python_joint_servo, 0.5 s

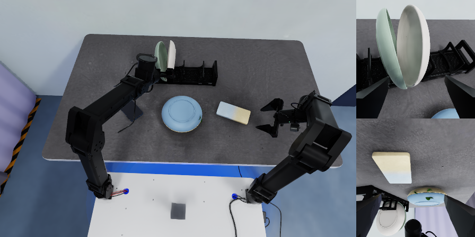R joints -29 101 71 -68 -44 77, 311 -346 112, 26 65 -71, -93 37 0, 91. L joints -23 107 83 -8 1 -13, 505 90 180, 77 -34 -54, -27 -94 21, 80. Camera -99 11 882, 46 0 -89, 3 -100 1
right.servo_j([-0.511, 1.766, 1.248, -1.188, -0.775, 1.352])
right.gripper.move(0.091)
left.servo_j([-0.401, 1.873, 1.442, -0.132, 0.009, -0.235])
left.gripper.move(0.080)

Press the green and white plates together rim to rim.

right.gripper.move(0.092)
left.servo_j([-0.504, 1.873, 1.273, 0.154, -0.316, -0.255])
left.gripper.move(0.092)
